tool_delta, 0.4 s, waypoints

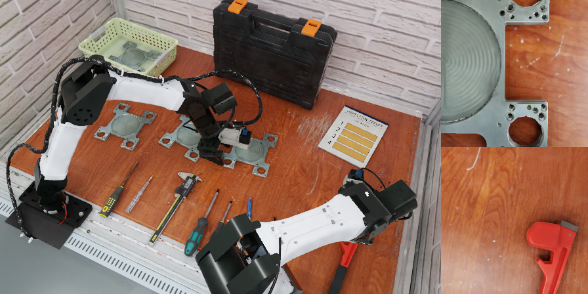R 273 760 351, 10 91 41, 97 0 -25, 55. L 10 855 616, 38 92 -9, -29 2 -96, 65. Camera 882, 0 80 60, 100 0 0

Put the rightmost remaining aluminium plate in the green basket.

R500500500500500500501 L494503510497499500501
